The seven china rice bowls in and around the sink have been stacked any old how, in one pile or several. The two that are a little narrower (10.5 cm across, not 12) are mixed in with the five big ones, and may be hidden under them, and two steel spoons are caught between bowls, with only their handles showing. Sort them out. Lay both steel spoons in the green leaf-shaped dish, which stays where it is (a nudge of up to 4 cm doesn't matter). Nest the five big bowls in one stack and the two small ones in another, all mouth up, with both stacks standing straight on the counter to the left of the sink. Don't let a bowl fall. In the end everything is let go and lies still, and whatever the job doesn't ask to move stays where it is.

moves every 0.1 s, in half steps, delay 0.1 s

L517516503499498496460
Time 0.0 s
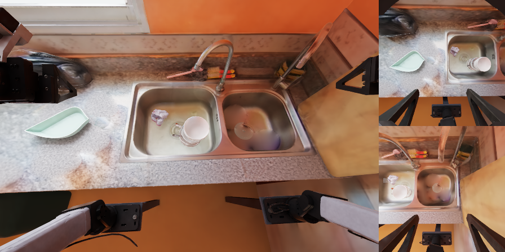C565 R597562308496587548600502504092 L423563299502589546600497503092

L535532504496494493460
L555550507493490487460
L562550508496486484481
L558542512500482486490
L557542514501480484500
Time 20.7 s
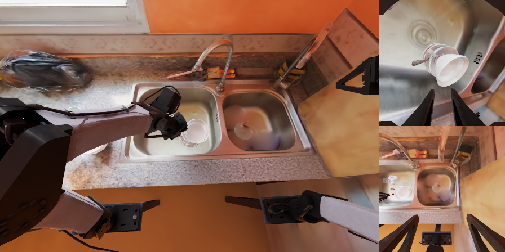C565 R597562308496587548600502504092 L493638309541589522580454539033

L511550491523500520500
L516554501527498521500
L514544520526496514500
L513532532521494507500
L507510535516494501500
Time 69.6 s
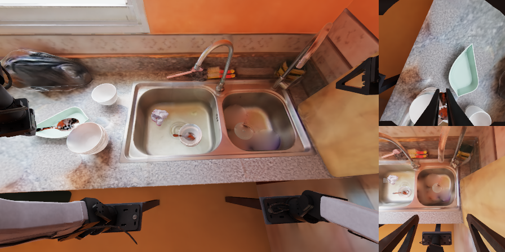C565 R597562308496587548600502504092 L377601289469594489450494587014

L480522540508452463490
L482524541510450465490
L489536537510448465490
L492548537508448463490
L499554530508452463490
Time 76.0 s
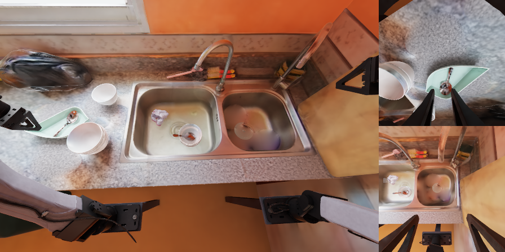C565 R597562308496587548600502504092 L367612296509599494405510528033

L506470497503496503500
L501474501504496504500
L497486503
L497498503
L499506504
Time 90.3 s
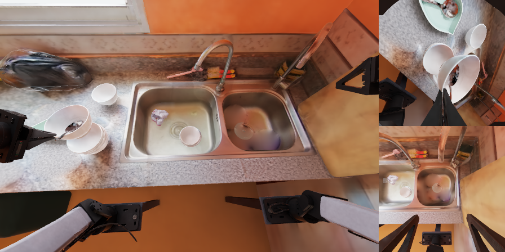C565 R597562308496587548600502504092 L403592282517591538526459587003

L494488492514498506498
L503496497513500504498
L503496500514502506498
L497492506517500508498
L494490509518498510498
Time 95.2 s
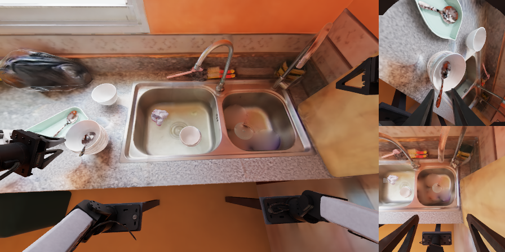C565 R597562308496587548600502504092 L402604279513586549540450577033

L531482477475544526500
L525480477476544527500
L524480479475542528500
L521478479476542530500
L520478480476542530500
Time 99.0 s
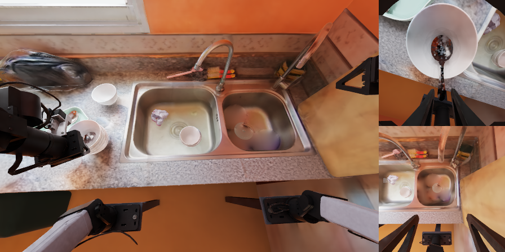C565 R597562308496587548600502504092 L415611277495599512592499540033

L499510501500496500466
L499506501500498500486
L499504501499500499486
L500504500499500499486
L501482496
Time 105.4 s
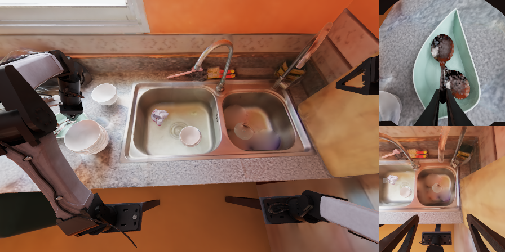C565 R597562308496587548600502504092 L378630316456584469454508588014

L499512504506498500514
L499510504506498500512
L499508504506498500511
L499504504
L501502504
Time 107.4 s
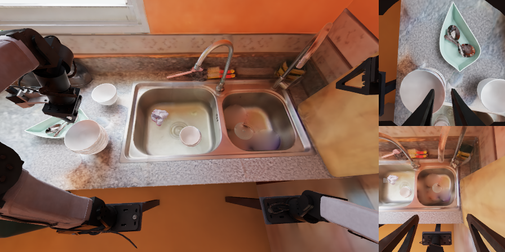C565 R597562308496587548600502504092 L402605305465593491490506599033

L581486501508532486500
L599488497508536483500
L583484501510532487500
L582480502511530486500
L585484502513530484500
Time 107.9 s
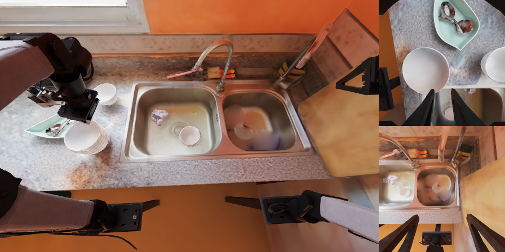C565 R597562308496587548600502504092 L415605304470595497505505600033

L598486498511534483500
L583484501510530484500
L582486502511530483500
L585490500511532483500
L599494497510536482500
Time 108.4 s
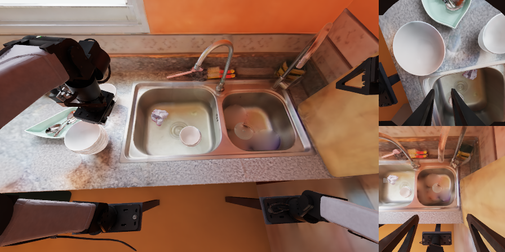C565 R597562308496587548600502504092 L429606303477597503520502598033

L583490501511532483500
L581496504511530483500
L583504504513532482500
L592508504513536482500
L600518509514540477500
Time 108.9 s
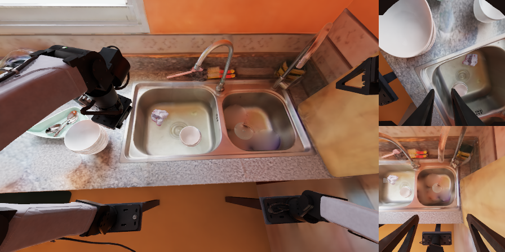C565 R597562308496587548600502504092 L444609301485599508537498593033

L598524515515540476500
L593528517515540476500
L592534521515542476500
L591542525515542476500
L588552528515542476500
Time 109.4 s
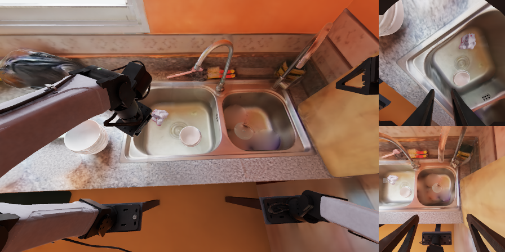C565 R597562308496587548600502504092 L458618302497599514554490584033

L571538525511534480500
L569544527511534480500
L574548528511536480500
L581562527511540480500
L572550521510534482500
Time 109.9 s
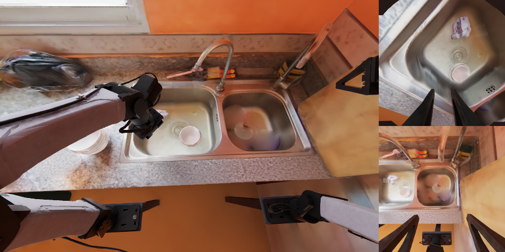C565 R597562308496587548600502504092 L466629304506599515565485574033

L574548525513536479500
L576548528514538477500
L585560528513542476500
L574546522511536480500
L575542521513536479500
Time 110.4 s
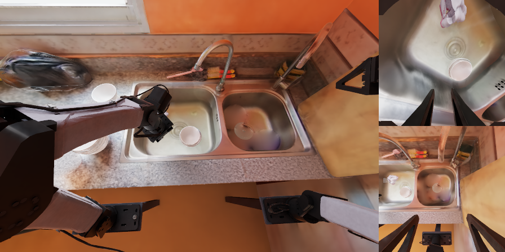C565 R597562308496587548600502504092 L475642306515598515575479563033

L574536522513534479500
L572542521513534479500
L567540515510532482500
L561528515511530483500
L554520514510526484500
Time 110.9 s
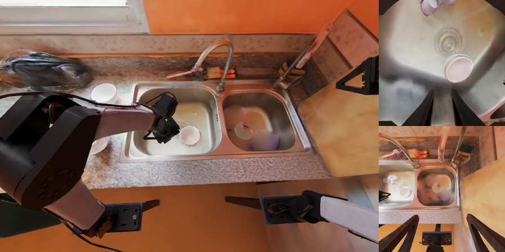C565 R597562308496587548600502504092 L482651309523596515580472553033

L547516513510522484500
L541514510508520486500
L538512510508518489500
L537514505507516490500
L534516503506516491500
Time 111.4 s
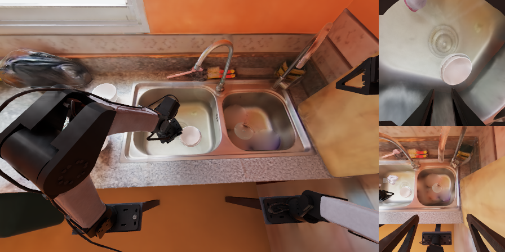C565 R597562308496587548600502504092 L485655310527595516581469549033

L534516503504516490500
L531510503504516490500
L531504503504514490500
L530498504506514491500
L528496503506514491500
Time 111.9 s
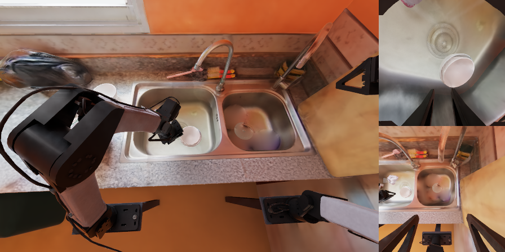C565 R597562308496587548600502504092 L486657310528595515582468548033

L528496503506514491500
L527496501506514491500
L524498501504512493500
L517500500503508494500
L508500500
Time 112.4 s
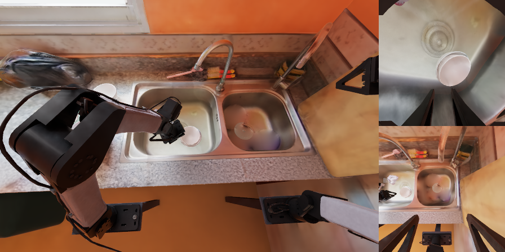C565 R597562308496587548600502504092 L489657310531594516583465543033

hold
hold
hold
hold
L499516501
L499534501
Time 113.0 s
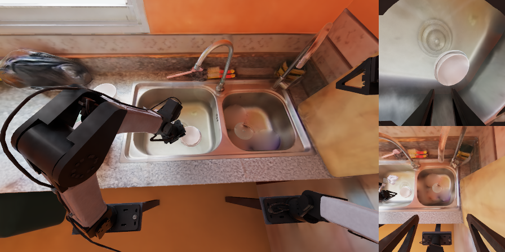C565 R597562308496587548600502504092 L489657311533593516583464542033

L500554503500498497500
L501564501
L506554506
L511542511504498496500
L511520514506498497500
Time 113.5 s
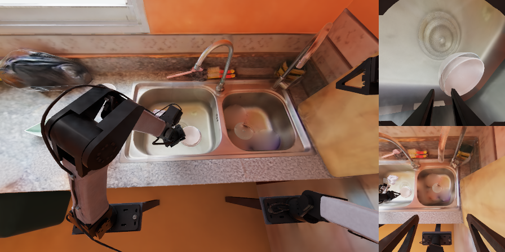C565 R597562308496587548600502504092 L489669310532594514584465542033

L511504514506496497500
L509496514
L506496511
L501496510
L503496508
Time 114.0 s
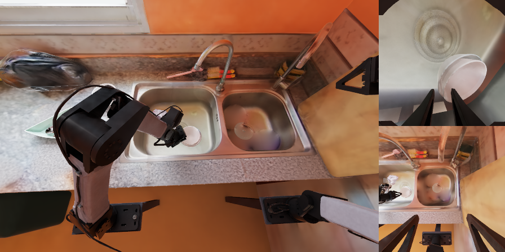C565 R597562308496587548600502504092 L490670310534593516583463541033

L501498507
L501498507
L501498507500498500466
L501498507500498500466
L500498506500500500486
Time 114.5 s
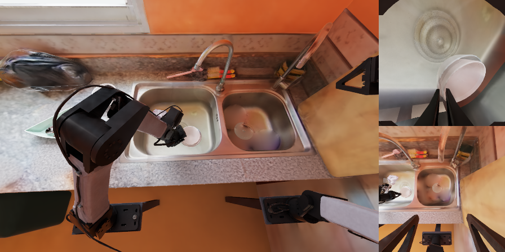C565 R597562308496587548600502504092 L491670311534593516583462542004

hold
hold
hold
L499474501
L497450500
L494412500
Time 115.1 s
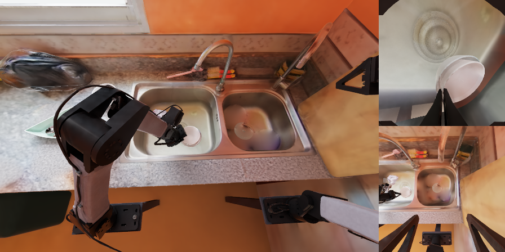C565 R597562308496587548600502504092 L491670311533593515583463542004

L494372503
L485342516507500496496
L473334521507502496496
L452338523506502497496
L436346516
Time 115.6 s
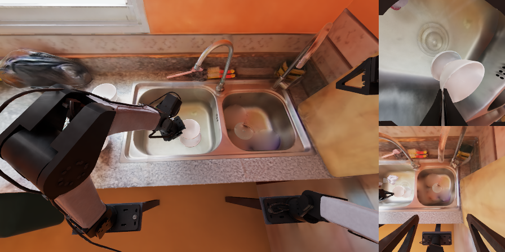C565 R597562308496587548600502504092 L487646314533593518582463544004

L432350506499506499496
L435350500497508497496
L438348497497510497496
L439346496499512496496
L431350496499508496496
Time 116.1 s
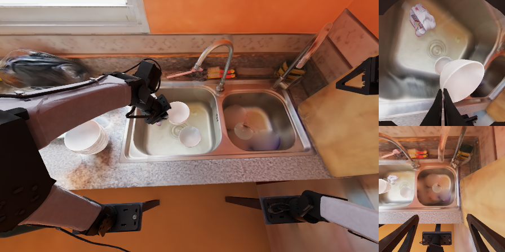C565 R597562308496587548600502504092 L474621320531593519581464546004

L421356495497506494496
L405372496497500494496
L395386498499496493496
L402420496499494493496
L414446496499494493496
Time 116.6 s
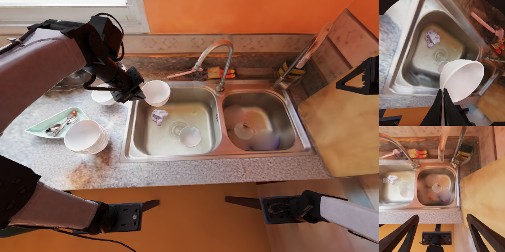C565 R597562308496587548600502504092 L455600326529593522578464551004

L426466497496496493496
L455478497497500492496
L452486506500498492496
L446490509500494492496
L432488517503490492496
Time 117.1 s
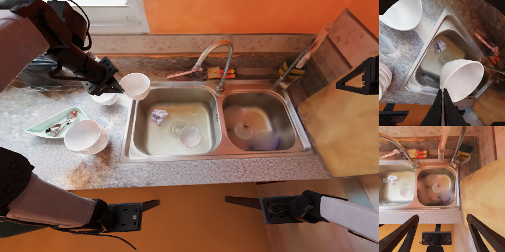C565 R597562308496587548600502504092 L439596327527594522573465559004

L445486516504492493496
L446486514504494493496
L446486517503494492496
L432486523504490493496
L445488516504492493496
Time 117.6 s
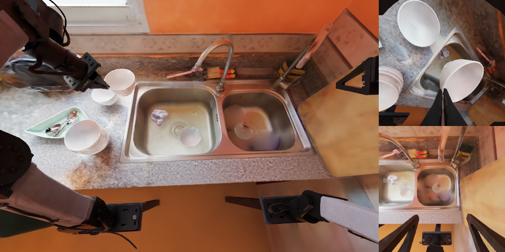C565 R597562308496587548600502504092 L424595333524593526566464567004

L446490512504492493496
L445488516504492493496
L431488522504488493496
L444490517504492493496
L448494513503492492496
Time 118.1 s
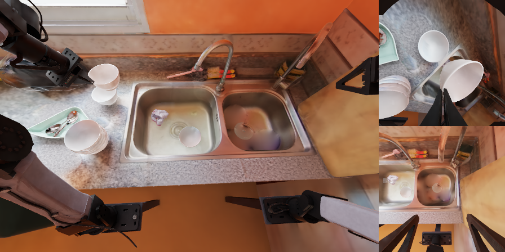C565 R597562308496587548600502504092 L409596337521593530557464573004

L456496510503494492496
L456496513504494493496
L458496512504494493496
L466496509504496493496
L484492504504498493496
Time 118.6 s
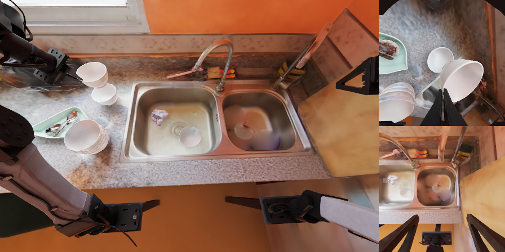C565 R597562308496587548600502504092 L398597340519593531552464577004

L497500500504502493496
L504504499504502493496
L504510499504502493496
L503516500504502493496
L500514503507502493496
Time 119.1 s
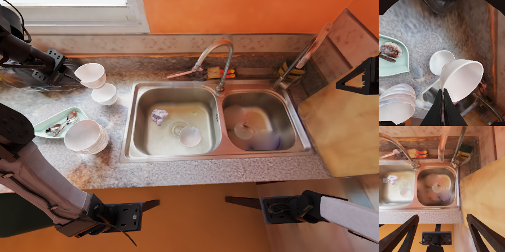C565 R597562308496587548600502504092 L398600339520594529551465579004

L497508506508502494496
L499506507510502496496
L499500507510502496496
L500496506508502494496
L501490504510502496496
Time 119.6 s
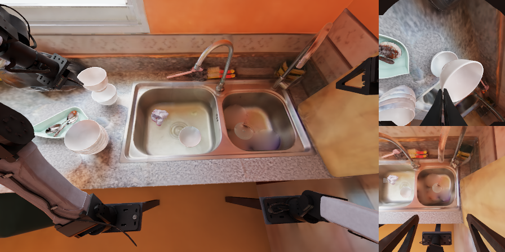C565 R597562308496587548600502504092 L397603339520594529550465579004

L501488504510502496496
L501488504510502496496
L503488503508502494496
L503488503508502494496
L503486503508502497496
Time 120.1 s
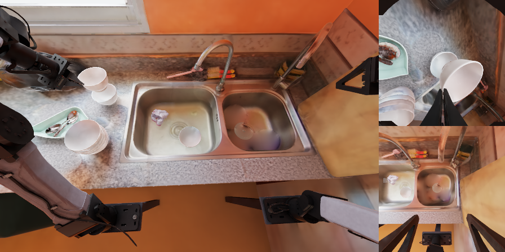C565 R597562308496587548600502504092 L397603340522593530549463579004

L504486501506504500496
L504482501504504501496
L503480500
L501480501
L500482500
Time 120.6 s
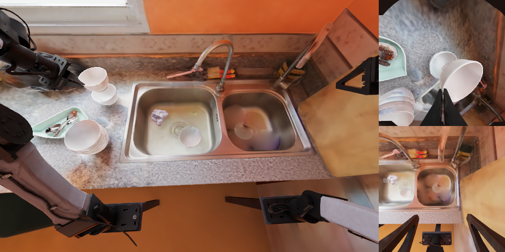C565 R597562308496587548600502504092 L397604340523592531550462578004

L500486500
L500490500
L500494500
hold
L503502497
